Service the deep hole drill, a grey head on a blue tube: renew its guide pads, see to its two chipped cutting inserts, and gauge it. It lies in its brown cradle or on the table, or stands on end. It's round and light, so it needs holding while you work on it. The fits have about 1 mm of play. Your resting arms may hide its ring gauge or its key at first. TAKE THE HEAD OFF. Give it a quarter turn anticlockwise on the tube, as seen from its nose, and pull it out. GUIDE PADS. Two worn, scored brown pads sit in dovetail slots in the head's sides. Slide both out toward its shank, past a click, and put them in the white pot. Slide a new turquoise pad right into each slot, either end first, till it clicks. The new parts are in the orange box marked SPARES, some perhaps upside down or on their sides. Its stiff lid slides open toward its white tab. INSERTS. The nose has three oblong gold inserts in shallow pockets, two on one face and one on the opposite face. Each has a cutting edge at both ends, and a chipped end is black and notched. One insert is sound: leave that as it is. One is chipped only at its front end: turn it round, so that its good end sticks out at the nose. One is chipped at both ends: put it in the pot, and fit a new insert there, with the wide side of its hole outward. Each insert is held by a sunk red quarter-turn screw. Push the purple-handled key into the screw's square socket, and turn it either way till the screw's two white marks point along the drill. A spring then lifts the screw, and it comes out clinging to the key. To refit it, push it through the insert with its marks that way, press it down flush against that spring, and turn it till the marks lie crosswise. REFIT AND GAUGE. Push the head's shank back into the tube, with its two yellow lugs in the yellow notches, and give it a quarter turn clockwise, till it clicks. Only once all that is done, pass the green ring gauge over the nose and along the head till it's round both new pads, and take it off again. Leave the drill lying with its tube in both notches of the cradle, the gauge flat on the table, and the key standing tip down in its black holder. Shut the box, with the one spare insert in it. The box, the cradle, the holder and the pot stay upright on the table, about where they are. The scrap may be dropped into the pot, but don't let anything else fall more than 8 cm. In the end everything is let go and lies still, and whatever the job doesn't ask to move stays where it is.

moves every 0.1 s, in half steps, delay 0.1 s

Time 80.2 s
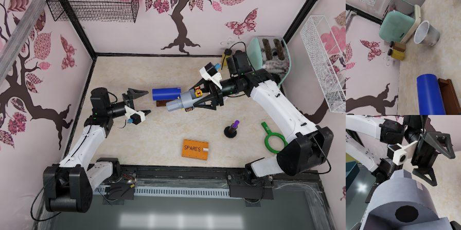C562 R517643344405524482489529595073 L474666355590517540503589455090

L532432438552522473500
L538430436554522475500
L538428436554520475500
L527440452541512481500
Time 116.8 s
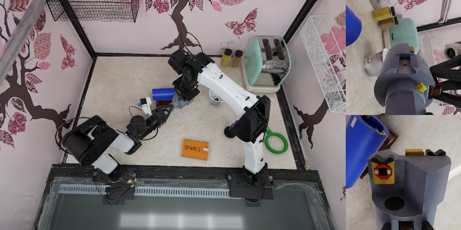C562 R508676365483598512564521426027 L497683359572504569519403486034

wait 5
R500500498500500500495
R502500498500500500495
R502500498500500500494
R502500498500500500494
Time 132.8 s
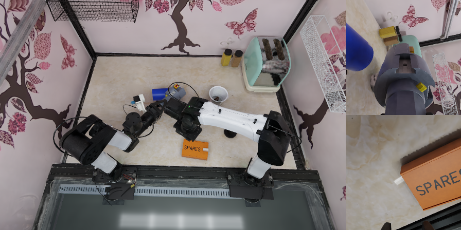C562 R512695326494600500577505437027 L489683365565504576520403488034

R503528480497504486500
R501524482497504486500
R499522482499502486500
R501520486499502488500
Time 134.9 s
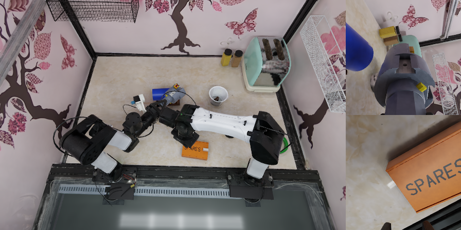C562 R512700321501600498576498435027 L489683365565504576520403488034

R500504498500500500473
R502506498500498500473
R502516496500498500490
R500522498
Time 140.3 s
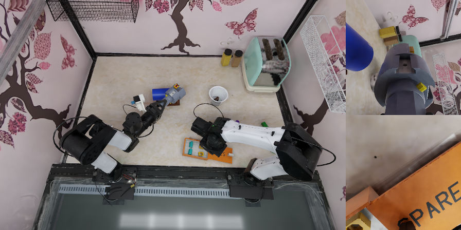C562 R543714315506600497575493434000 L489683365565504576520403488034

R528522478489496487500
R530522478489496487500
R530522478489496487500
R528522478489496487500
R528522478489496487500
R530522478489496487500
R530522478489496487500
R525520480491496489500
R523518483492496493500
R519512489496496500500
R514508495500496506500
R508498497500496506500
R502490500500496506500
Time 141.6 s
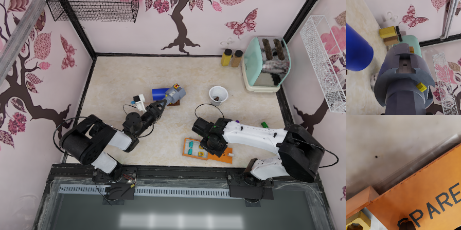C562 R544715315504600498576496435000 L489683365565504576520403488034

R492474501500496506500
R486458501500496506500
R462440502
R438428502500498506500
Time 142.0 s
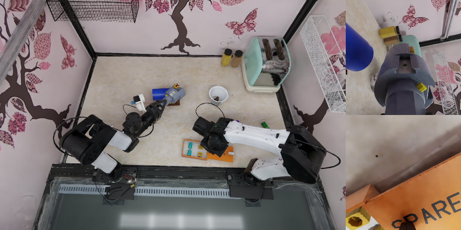C562 R543712315503600498576496435000 L489683365565504576520403488034

R426432499
R436450494
R455464489494504498500
R471472490496504498500
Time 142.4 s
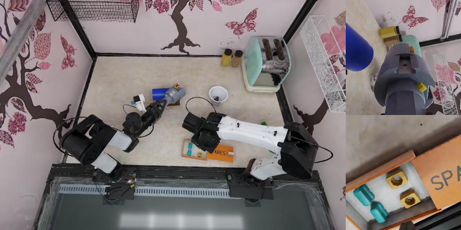C562 R531703316501600500578500437000 L489683365565504576520403488034

R468466494
R464458498498504502500
R470464500
R484476499
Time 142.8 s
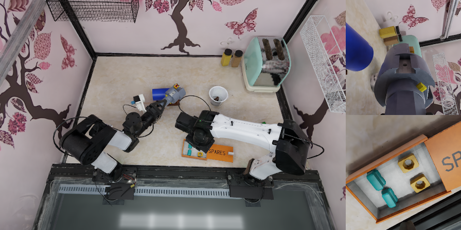C562 R526699316501600500577499437000 L489683365565504576520403488034

R502494494
R507502492
R506506494
R504504494
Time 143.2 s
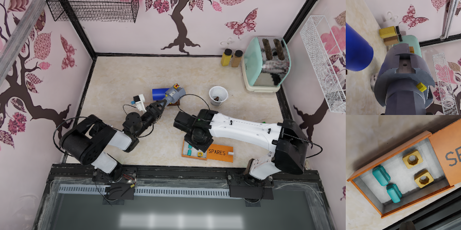C562 R525699315502600500577499436000 L489683365565504576520403488034

hold
R496496500
R496496500
R496496498
R496496498
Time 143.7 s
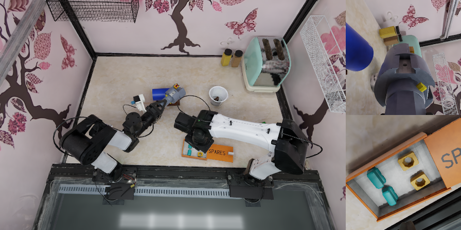C562 R526699315502600499577498436000 L489683365565504576520403488034

R498494498
R498494498
R498494500
R498496500
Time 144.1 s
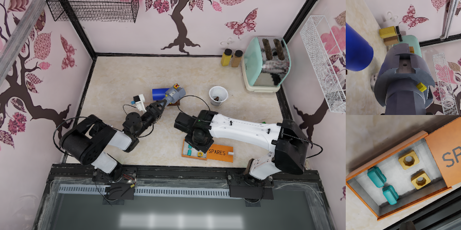C562 R526699315502600499577498436000 L489683365565504576520403488034

hold
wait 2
R498500502500496500527
R496502504500490498527
R491504507500480498518
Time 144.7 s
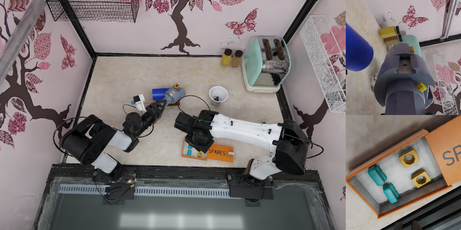C562 R526699315501600499577498436018 L489683365565504576520403488034

R487506511500470498500
R483510517500460500500
R477512521500452500500
R474514522500450500500
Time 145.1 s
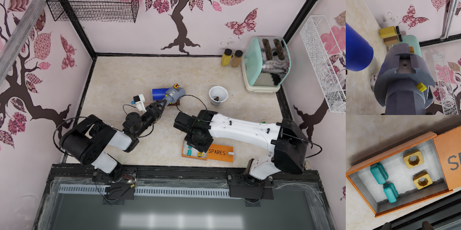C562 R525700315501600499584498446027 L489683365565504576520403488034

R472514522500448500500
R472512522500450500500
R475512520500452500500
R472504522502462502500
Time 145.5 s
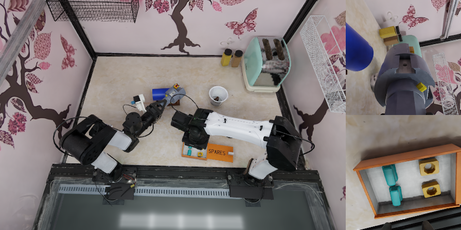C562 R523701318502600499594498467027 L489683365565504576520403488034

R473498520502470504500
R473494520504478504500
R479496517502486504500
R485502513502490502500
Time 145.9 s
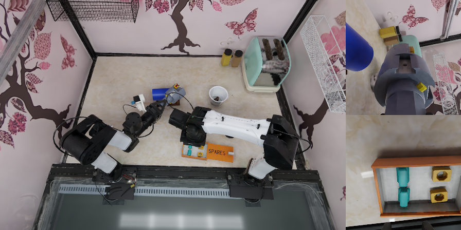C562 R520700320499600500598501479027 L489683365565504576520403488034

R489504509500494500500
R494508506498496498500
R498512504498496496500
R502516500496496494500
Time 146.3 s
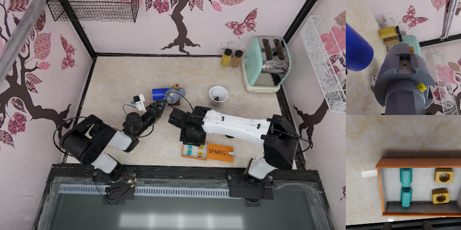C562 R520700320499600500598501481027 L489683365565504576520403488034

R506518500496496494500
R506518500496496494500
R506518500496496494500
R504516500496498494500
R504516500496498494500
R504516500496498494500
R504516500498498494500
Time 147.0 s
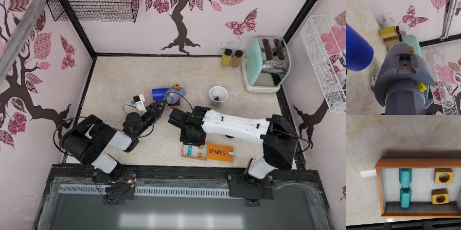C562 R520701320500600500598500482027 L489683365565504576520403488034

R504512500
R502506500
hold
hold
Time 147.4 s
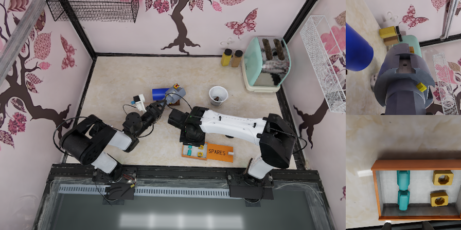C562 R520702320501600499598498482027 L489683365565504576520403488034

R502504502
R502506504
R501510510
R501514516
R499522516
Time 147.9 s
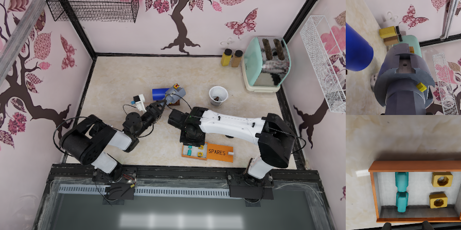C562 R520703320502600498598497483027 L489683365565504576520403488034

R499528514
R497536512
R495540510
R493526510
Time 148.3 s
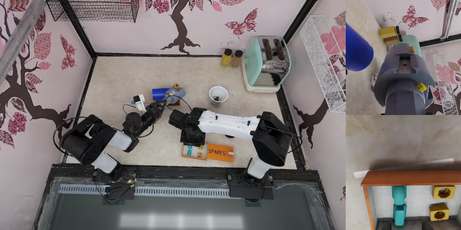C562 R521709321503600497598496483027 L489683365565504576520403488034

R491524509
R489522509504500506500
R491522507
R494520506
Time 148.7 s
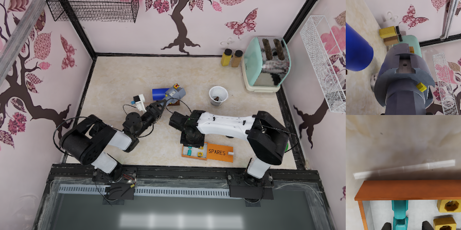C562 R521713322503600498598497483027 L489683365565504576520403488034

R491518507
R494512506
R494512506
R496510504
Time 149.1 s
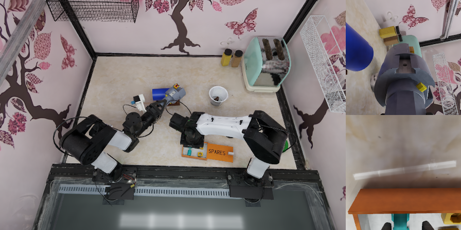C562 R521716322502600498599497483027 L489683365565504576520403488034

R496512504
R496512504
R496510504
R496506504
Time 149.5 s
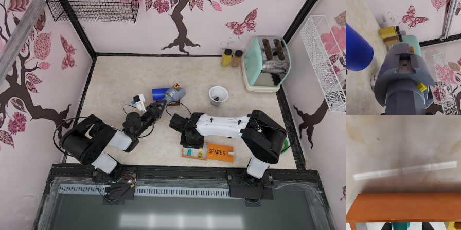C562 R521718322502600498599498483027 L489683365565504576520403488034

R496502504
R496502504
R498500504
hold
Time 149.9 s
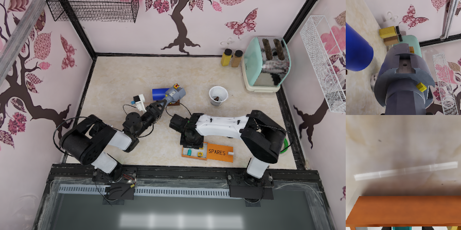C562 R521718322502600499599498483027 L489683365565504576520403488034

hold
hold
hold
R500500500500500500474
R500500500500500500474
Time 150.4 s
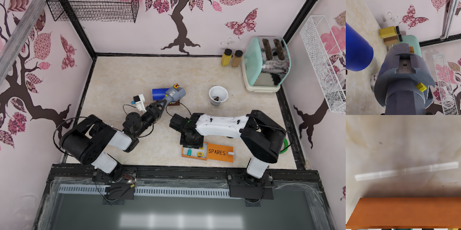C562 R521718322501600499598498483019 L489683365565504576520403488034

R500500500500500500490
R500500500500500500491
R500500500500500500491
R500496500 L511496509
R500492500 L523492516
R500478500 L546482531
R500466500 L561476542
